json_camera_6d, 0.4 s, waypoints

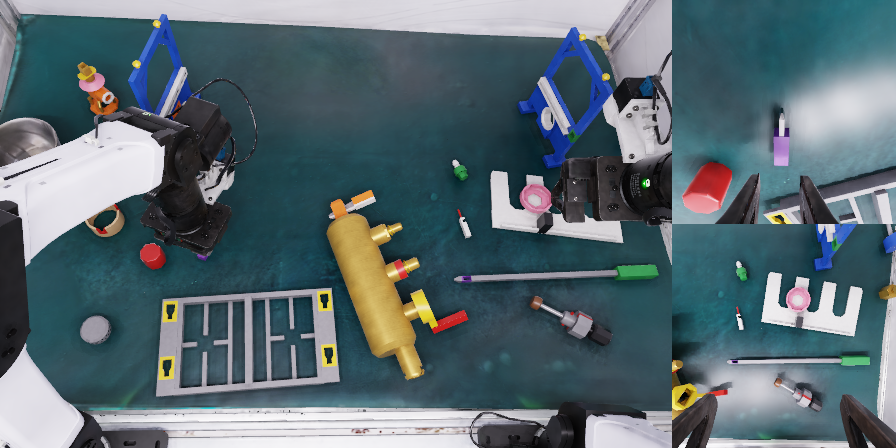R 310 -33 591, -5 4 100, 100 1 5, 93. L -203 29 734, -6 46 88, 93 34 -12, 26. Camera 724, 5 -44 -90
{"right": {"position": [0.310, -0.033, 0.591], "rotation": [0.011, -0.999, 0.041, 0.999, 0.013, 0.052], "gripper": 0.093}, "left": {"position": [-0.203, 0.029, 0.734], "rotation": [0.351, -0.819, 0.453, 0.934, 0.336, -0.117], "gripper": 0.026}}

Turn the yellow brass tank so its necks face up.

{"right": {"position": [0.310, -0.033, 0.591], "rotation": [0.011, -0.999, 0.042, 0.999, 0.013, 0.052], "gripper": 0.093}, "left": {"position": [-0.203, 0.037, 0.765], "rotation": [0.353, -0.832, 0.428, 0.934, 0.337, -0.116], "gripper": 0.026}}
